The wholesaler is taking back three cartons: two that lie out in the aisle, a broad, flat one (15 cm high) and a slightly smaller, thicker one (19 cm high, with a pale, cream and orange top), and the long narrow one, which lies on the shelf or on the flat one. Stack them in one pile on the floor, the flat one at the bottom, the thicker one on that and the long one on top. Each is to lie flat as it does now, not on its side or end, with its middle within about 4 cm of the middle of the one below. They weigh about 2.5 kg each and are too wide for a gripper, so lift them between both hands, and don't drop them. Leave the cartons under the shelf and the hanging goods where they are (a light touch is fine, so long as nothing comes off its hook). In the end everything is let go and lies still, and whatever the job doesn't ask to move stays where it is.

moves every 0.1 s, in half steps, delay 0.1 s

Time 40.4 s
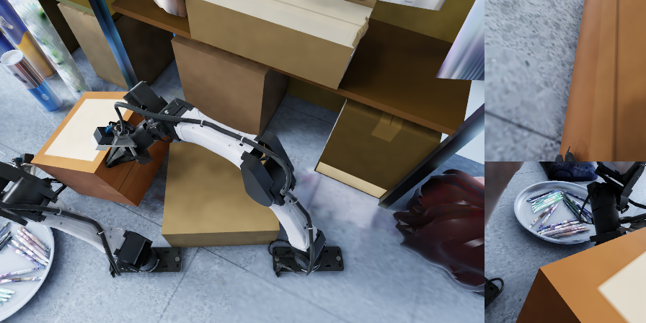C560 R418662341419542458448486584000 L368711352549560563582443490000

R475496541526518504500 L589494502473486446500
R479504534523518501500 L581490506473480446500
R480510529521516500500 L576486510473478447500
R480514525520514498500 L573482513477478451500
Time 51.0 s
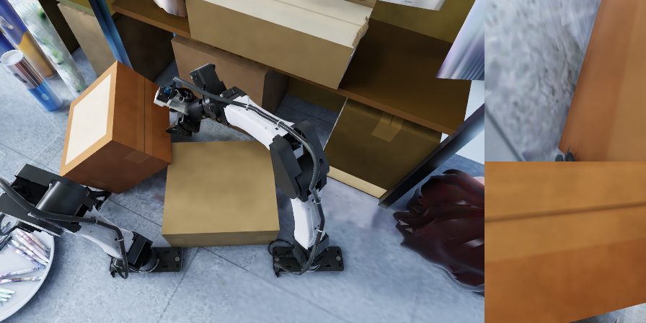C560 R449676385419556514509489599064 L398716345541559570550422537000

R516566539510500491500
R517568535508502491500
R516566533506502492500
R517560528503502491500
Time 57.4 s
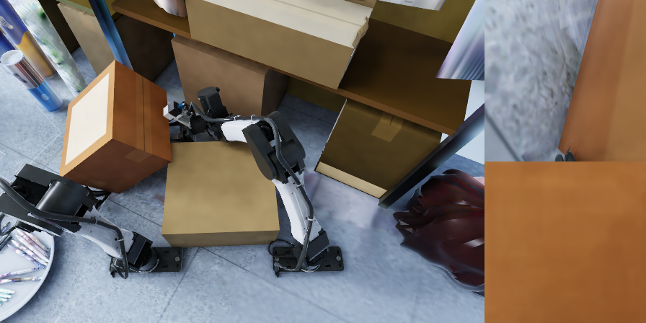C560 R440693385403524489488499599065 L398716345540558571550421536000

hold
hold
L497500497494500502500
L490498495492500502500
L475490487486500509500
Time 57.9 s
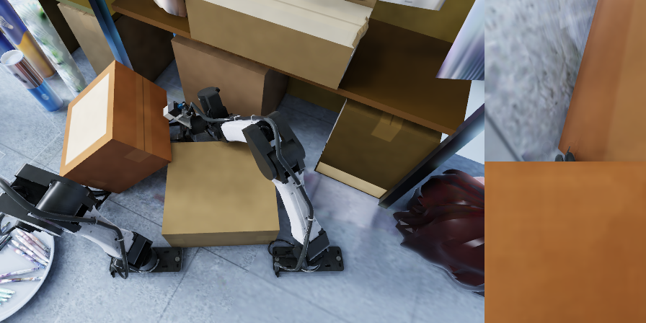C560 R440693385403524489489499599065 L398716345541559570550422537000

L458486479479498515500
L440476475475498520500
L430472469470498524500
L424470471470498520500
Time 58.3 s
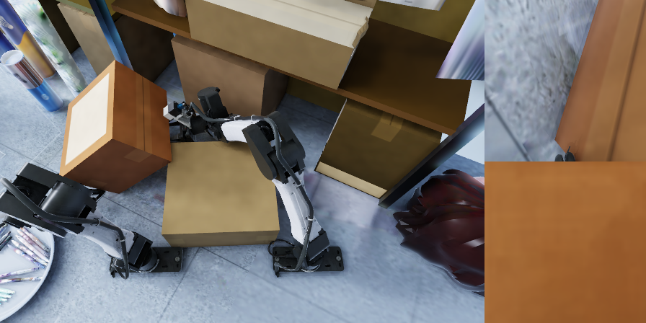C560 R440694385403524490489498599065 L393710345539564566553426541000

L425472473473496515500
L424478484478492503500
L425486494483488491500
L429498507487484477500
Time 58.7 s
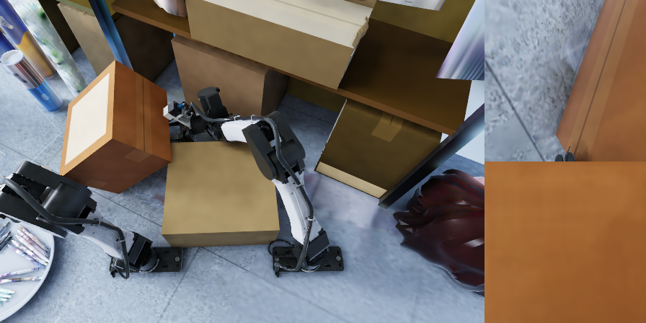C560 R440694385403524490489498599065 L384702345537569563554429545000

L432502519491480469500
L443508526491476463500
L451512530490474459500
L460514533489476457500
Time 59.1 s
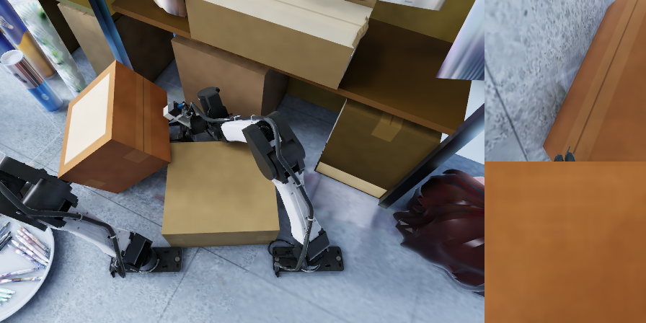C560 R440694385403524490489498599065 L374699350543561566534421551000

L464516534488476455500
R498498499 L470516538486478454500
R498494499 L474518537484478455500
R496492499 L477520541483480453500
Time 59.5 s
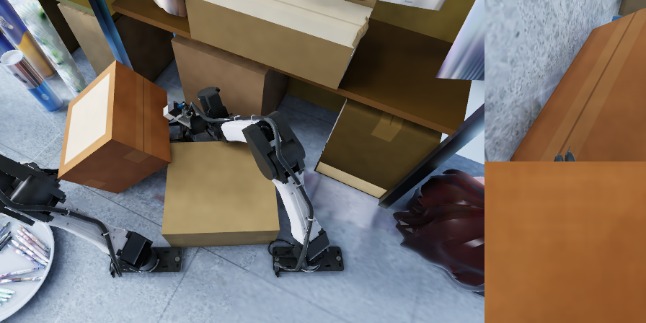C560 R440694385403524490489498599065 L370698358550551570509417555000

R494488502 L479520542483480453500
R494484502 L481520546483482451500
R492480502 L486520548483484451500
R490478503 L489518554483488453500
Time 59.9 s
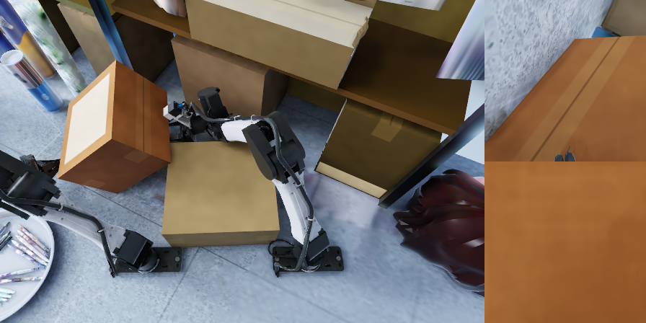C560 R440694385404524490489499599065 L368697367555541573483420558000

R489472504 L492518550483490459500
R488470502 L493520540486492467500
R486468502 L496520528487494472500
R485466500 L496522520487496477500
